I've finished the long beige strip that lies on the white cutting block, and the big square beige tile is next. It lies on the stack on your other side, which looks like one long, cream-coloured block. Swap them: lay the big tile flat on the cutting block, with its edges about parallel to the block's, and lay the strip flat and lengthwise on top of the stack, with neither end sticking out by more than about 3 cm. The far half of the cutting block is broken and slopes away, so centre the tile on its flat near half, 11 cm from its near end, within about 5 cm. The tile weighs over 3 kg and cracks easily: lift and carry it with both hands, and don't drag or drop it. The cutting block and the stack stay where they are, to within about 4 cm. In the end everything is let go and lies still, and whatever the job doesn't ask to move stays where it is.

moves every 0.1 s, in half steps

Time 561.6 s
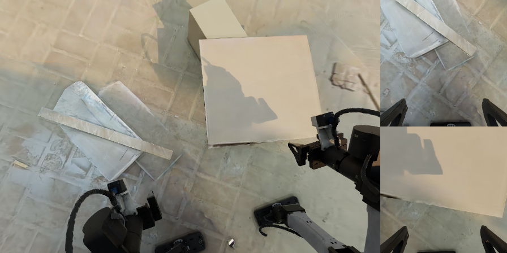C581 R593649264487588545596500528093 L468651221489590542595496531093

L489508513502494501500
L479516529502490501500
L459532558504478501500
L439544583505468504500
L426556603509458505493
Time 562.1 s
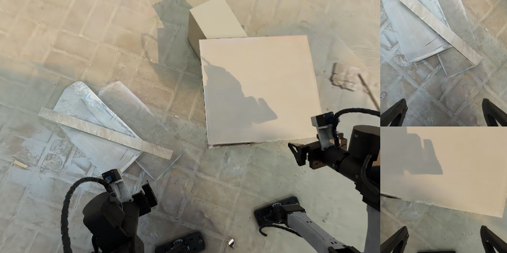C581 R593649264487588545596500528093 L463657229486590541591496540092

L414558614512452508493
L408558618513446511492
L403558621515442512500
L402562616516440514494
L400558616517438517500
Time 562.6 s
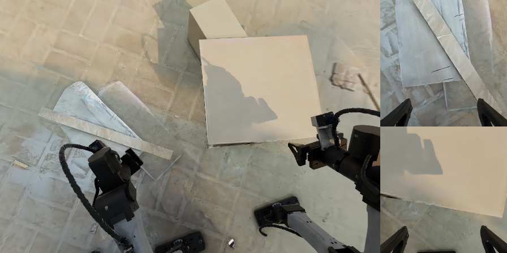C581 R593649264487588545596500528093 L447675250471589534575499566081

L400552611519436519494
L400552609518434521500
L407556597516434520494
L411562583512436519500
L430548560509446518500
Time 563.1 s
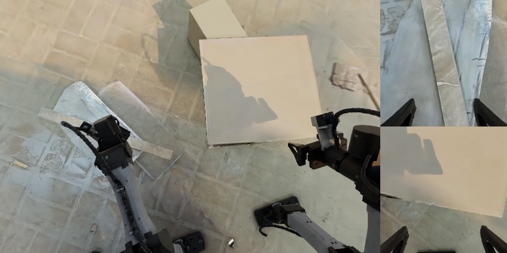C581 R593649264487588545596500528093 L431692270452585524547501588073

L446534540507454515500
L466510518504468512500
L481494506503480510500
L491490497500488506500
L496494494498494506500
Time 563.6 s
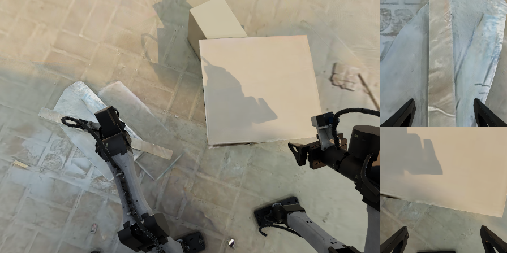C581 R593649264487588545596500528093 L426695275445581520533500594073

L498496495497496503500
L498496495497496503500
L498498495
hold
L501504498
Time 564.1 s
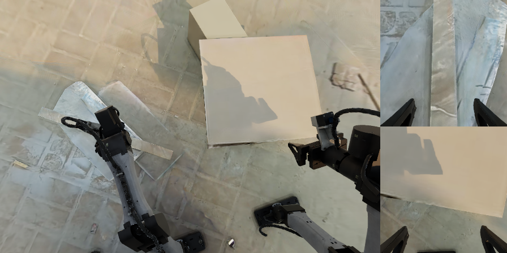C581 R593649264487588545596500528093 L425694274443580518531501595073

L500504500
L500504500
L500504500
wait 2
L496514501500502500495
L492526504500502500495
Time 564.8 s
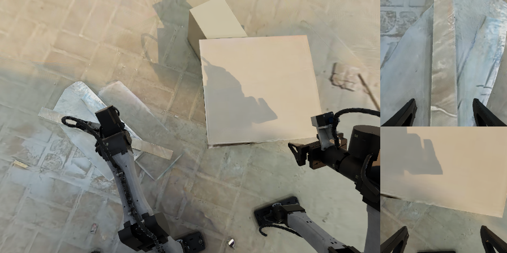C581 R593649264487588545596500528093 L425694274443580518531501595069

L488542504
L486556504
L490556505
L490548505
L490534505
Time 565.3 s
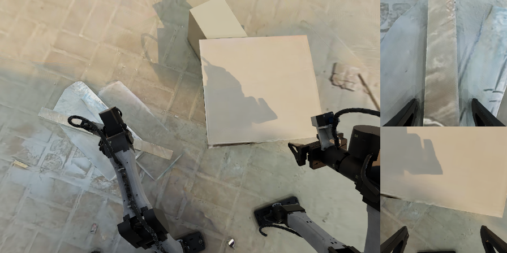C581 R593649264487588545596500528093 L425702275443581517532502595068

L491532501
L493532502500502500482
L493530502501502498482
L491530495499500497490
L492530493
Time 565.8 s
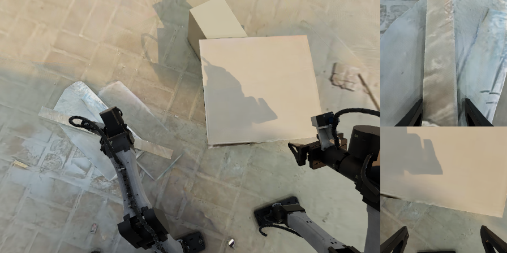C581 R593649264487588545596500528093 L425702276443580519532500595051

L494530494
L494530494
L494530494497500497475
L494530494497500497475
L496530494497502497486
L496530494497502497487
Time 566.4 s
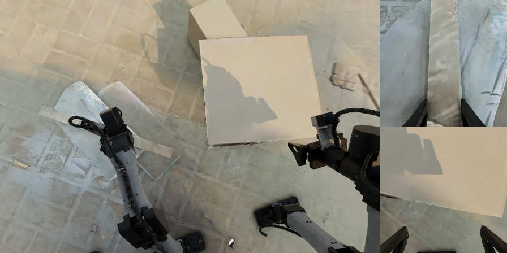C581 R593649264487588545596500528093 L424702276442579519531500595040

L496530494497502497487
L496522494
L496514494
L496494494
L496474494
L496452494
L496430494
L496422494
L495414496
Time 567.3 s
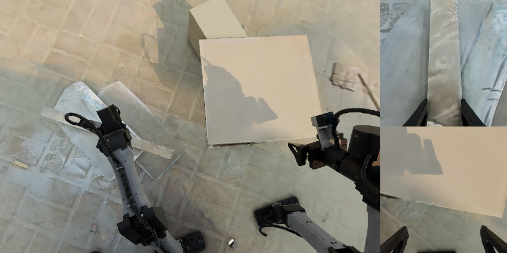C581 R593649264487588545596500528093 L425700275446583514532505595040

L491420501507500505490
L487426506510500508490
L487436508512500508490
L485440507514500509490
L483440511516500510490
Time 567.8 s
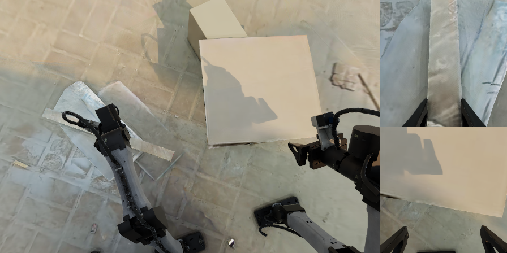C581 R593649264487588545596500528093 L426698274448585512533507594040

L483438513515498512490
L483438513515498512490
L485442512516498510490
L491454507512500508490
L493464502508498507490
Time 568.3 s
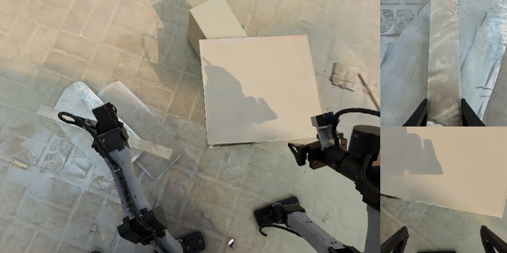C581 R593649264487588545596500528093 L424695275446583516533503594040

L496468501506500506490
L496474499504498506490
L498482499
L498494499
L500504500
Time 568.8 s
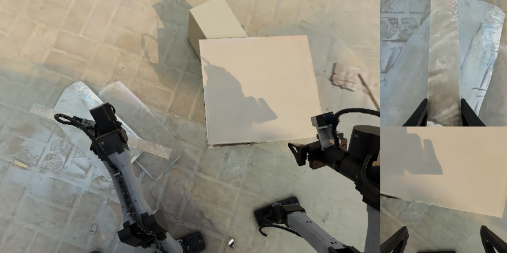C581 R593649264487588545596500528093 L424690275444581518532502595040

L502508501
L502508501
L502506501
L502506501
L502506501
L502506501
L502506501
L502506501
L520504490501504498490
L539502480501506498490
L577496457499510497490
L609476449502514501490
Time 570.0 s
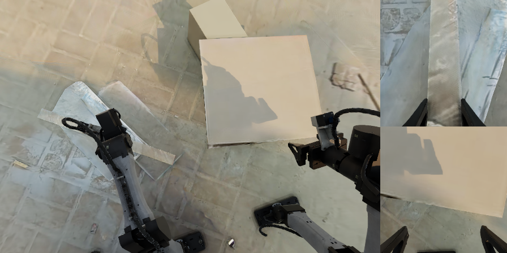C581 R593649264487588545596500528093 L430693269446582515534505594040

L636462446508520503490
L644458445511522504490
L641468441510520501490
L636482438508518501490
L637500436504518501490
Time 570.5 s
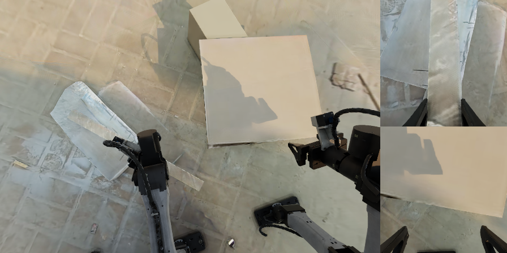C581 R593649264487588545596500528093 L460685256448581528549501587040

L640512433500520500490
L644520434498522499490
L644524434498522499490
L642536433496522501490
L640546434493522502490
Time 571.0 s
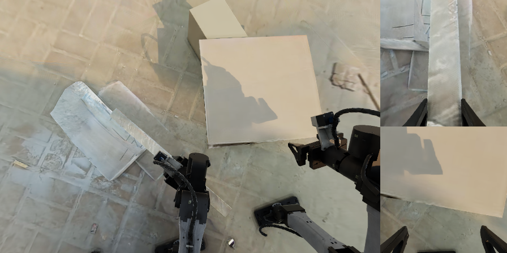C581 R593649264487588545596500528093 L493686246456579542567498574040

L636560439490524503490
L631570446490526505490
L625584457492528506490
L623592469494530506490
L621604481493532508490
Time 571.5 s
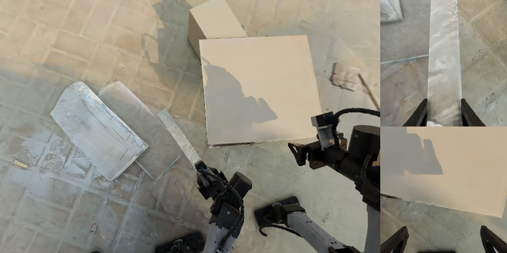C581 R593649264487588545596500528093 L523696238469580551584497555040

L624612486493534508490
L600612486495530509490
L578610489497524508490
L539600490497512508490
L513590494495506509490
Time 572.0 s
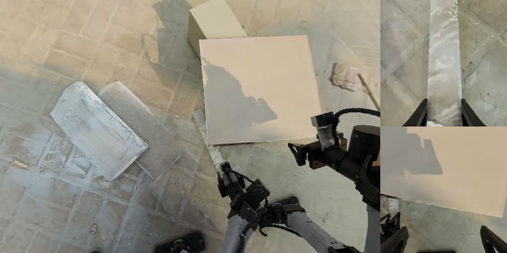C581 R593649264487588545596500528093 L544713237479580556592497538040

L494578494495502509490
L488572492494500511490
L485558488494500511490
L482546485493500513490
L478538484492500512490
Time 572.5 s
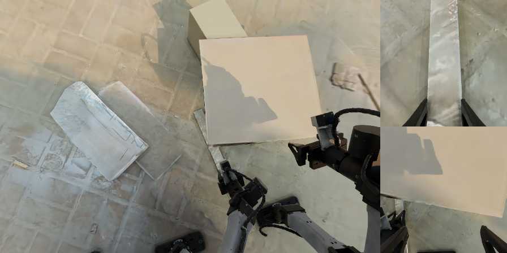C581 R593649264487588545596500528093 L545719238481580557592495538040

L476534483492500512490
L474534483491500514490
L476536479491500514490
L477532481491500514490
L483522488492500510490
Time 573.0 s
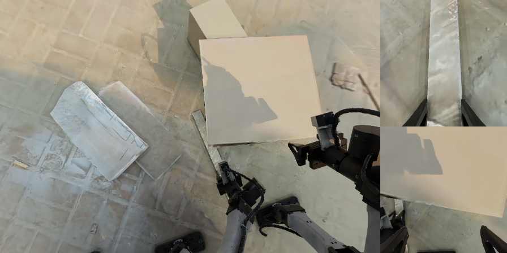C581 R593649264487588545596500528093 L544722237478579557593499538040

L491512490494500506490
L493512491494500504490
L493512489494500504490
L493510491494500504490
L493510491494500504490
L494510492495500502490
L496510492
L496510492
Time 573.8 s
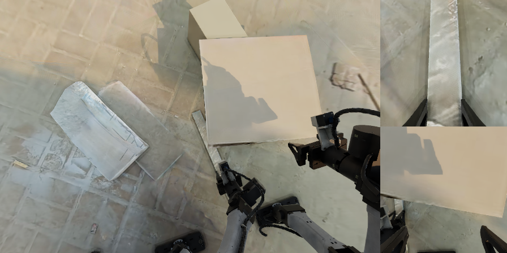C581 R593649264487588545596500528093 L543722237477579557593499538040

L496508492
L496508492
L496508492
L496508492
L496508492
L498508493
L496508492
L498508493
R511502510502504505500 L498508493496500501525
R524502521507508509500 L498508493496500501525
R544506543514514520500 L498486493496500501520
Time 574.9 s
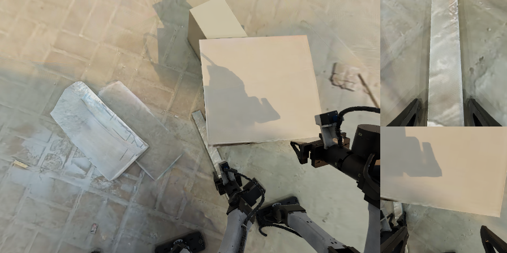C581 R596649265487587547597502524093 L543722237476579557592500538064

R555506560520514526500 L500464494
R567504576528516535500 L499430496
R569500592535516540500 L501398498
R570502603538516543495 L474370519515498480500
R570502609538516547495 L447352537532494464500
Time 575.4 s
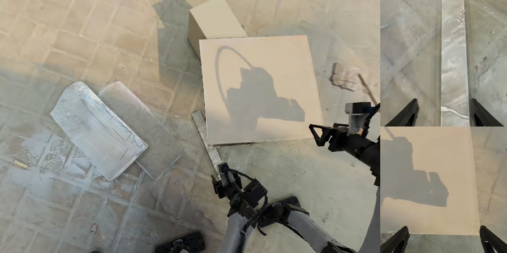C581 R614654278481577561598520505090 L538713235475581553592503540065

R565500610540518550494 L409358549542490451500
R564496607538518554500 L397372557550490443500
R559496603538518556500 L400378567557494440500
R558496601537518557500 L410374576564498438500
R552500594532516560495 L428366598569504435500
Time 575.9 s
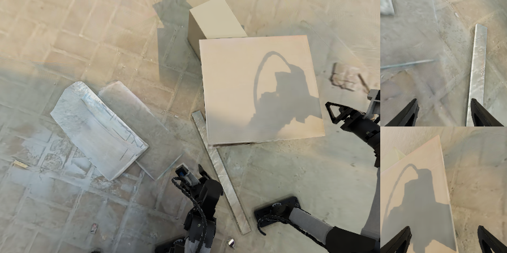C581 R629659296472557577587550494085 L509698240487575564578468554065

R549498591529514561495 L441360615573508432500
R540500584527510562495 L467362641573514430500
R533504575524508566500 L485362658575520431500
R519506566519504566500 L514360685575524431500
R513508560517500567500 L527344702579524430500
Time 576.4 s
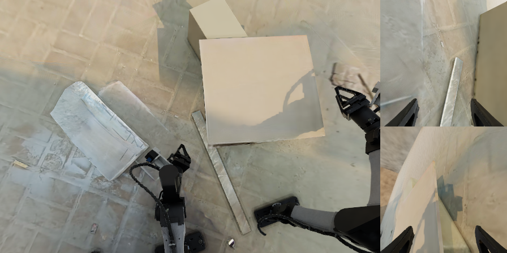C581 R638664311463536586560579492080 L497694262512562578552429548065

R501508551515494567495 L540338707580522435500
R494512542511490565495 L546340702577522438500
R481514531507486564495 L553348692572522440500
R470514525505482563500 L560354686569522443500
R464512517505480559500 L565360671563522448500
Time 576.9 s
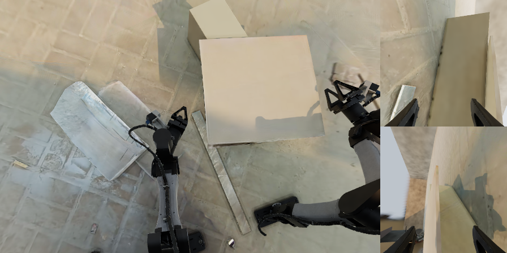C581 R637671318451517586523597494073 L502690299534535587520407529065

R462510512504478554500 L570364658560524451500
R461504508504480542500 L563368622554522462500
R463498504506482532500 L553372591551518469500
R472490501506486519500 L536378549543514481500
R481490500506490508500 L525382526539510490500
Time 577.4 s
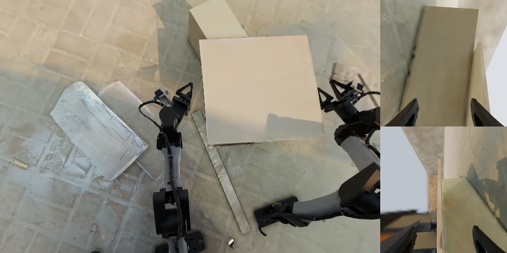C581 R633673320442503582500600496073 L510688320545517588500402519065

R487496500505494504500 L520388509537508496500
R489502500504494501500 L519392507536508500500
R489506500 L517394506536508500500
R489510500 L517396506535508502500
R491510501 L515404505534506501500
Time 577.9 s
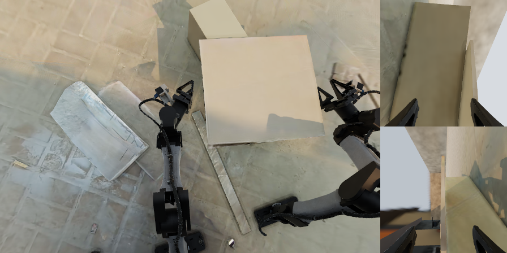C581 R632672320441501581499600498073 L511682321547511588499401513065

R494506500 L512422502529504502500
R498504499 L506442500521502501500
L501458498515500501500
L498468499510500501500
L496476499
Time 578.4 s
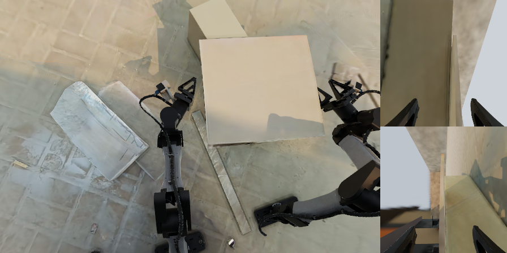C581 R632672320440501580499600498073 L513676321548503588499400504065

L496482499
L496486499
L496490499
L498496499
hold
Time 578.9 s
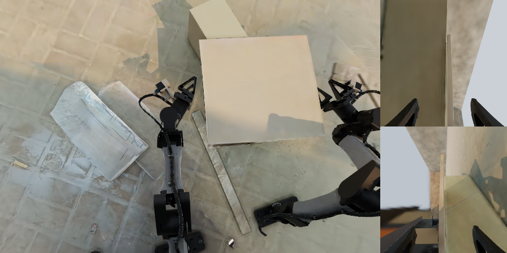C581 R632672320440501580499600498073 L513673321548501587500400502065

L500506500
L498506499
L498506499
L500506500
L500506500
L500506500
L500506500
L500506500
R485500499498494499500 L515502501498506499500
R469498498498486499500 L529500502498514499500
R453496496500478500500 L545496503498522499500
R440492496500472500500 L559496502498528499500
R440488496503470499482 L565510502494530500489
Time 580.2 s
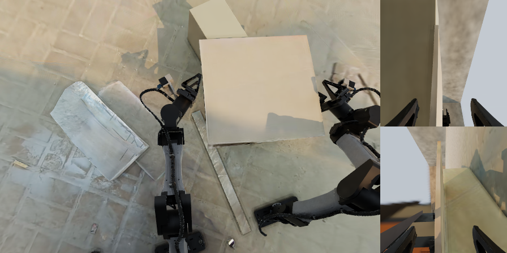C581 R625673319433501574498600496069 L518666321556498583500400497063

R444484497503470499482 L565530502489530500489
R464482500503478499490 L543548504487522500494
R480480502503488499500 L535544502492516499500
R491484501503494499500 L525544502492510499500
R497484503 L516542503492506499500
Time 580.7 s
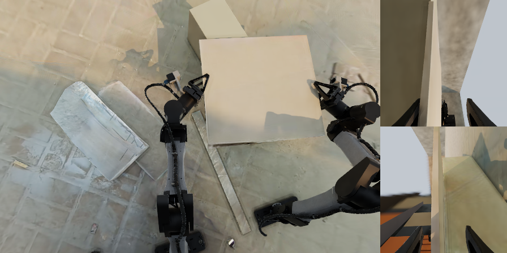C581 R620673318426501567498600496056 L523666321564499577500400499055

R497484503 L511542506492504499500
R497484503 L508544507492504499500
R497484503 L506542508492502499500
R497488503 L504534506494502500500
R497492501 L504516501
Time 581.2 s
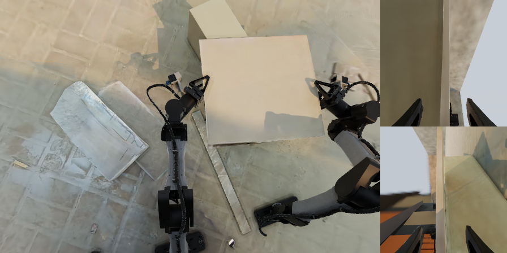C581 R619672319425501566498600497056 L524672321565502576500400502055

R500494500
R500496500 L500494500
R500496500 L500494500
L500494500
L500496500
L500496500
L500496500
L498496499
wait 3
R500496500503500499460 L500498500500500500460
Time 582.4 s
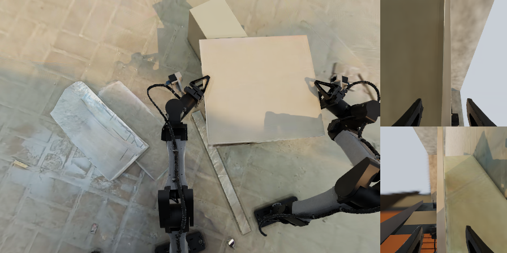C581 R619672319425501566498600497046 L524672321565502576500400503046

R500496500503500499460 L500498500500500500460
R500498500503500499463 L500498500500500500463
R500496500503500499484 L500498500500500500484
R500496500500500500492 L498498499500500500492
R500498500497500501492 L500498500497500497492
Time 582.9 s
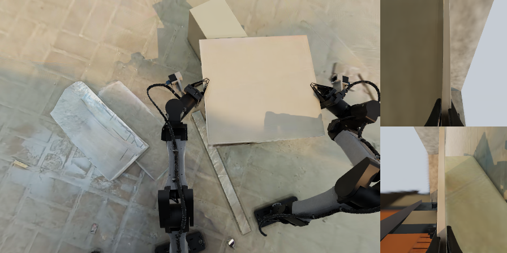C581 R619672319425501566500600499009 L524672321565502576501400501009

R500496500497500503492 L500498500497500497492
R500486500 L498486499
R500472500499500504492 L500472500
R500446500 L500446500501500498492
R500418500501500503492 L500418500
R500390500 L499392497503500497492
R501364498505500504492 L499364496506498494491
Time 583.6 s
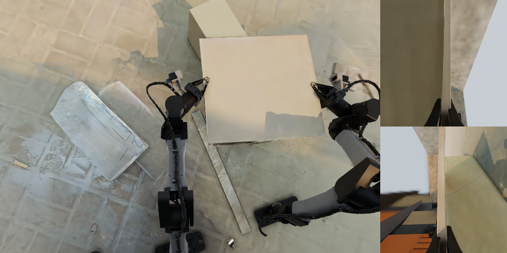C581 R619671320425502566499600496009 L525671322565506575504400505009

R499354496508500503492 L498358493509498493491
R501348492510500501492 L498354489513498492491
R500352489513500500492 L498360487516498491491
R498358489515500499492 L497364484520498492491
R498360487518502498492 L497366484522498493491
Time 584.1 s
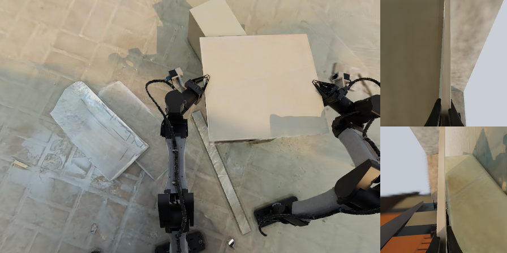C581 R620669321424503565498600493009 L525669323565509575504400509009

R498362487518502498492 L497366484522498493492
R498362487518502498492 L497366484522498493492
R498362487518502498492 L497366484522498493491
R498366487520502497492 L497370484522498493491
R498374487523500495492 L497374484525498494491
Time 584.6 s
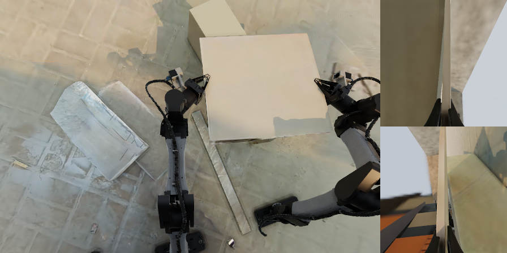C581 R620666321425503566494599489010 L525668323565511575501401513009

R496386486524500492491 L497378484529500497492
R495402485527500490490 L498386487532500499491
R494420487528500487490 L500392489535500502492
R495440490526500486490 L501404492535500504492
R498462495524500487490 L499424496532500505492
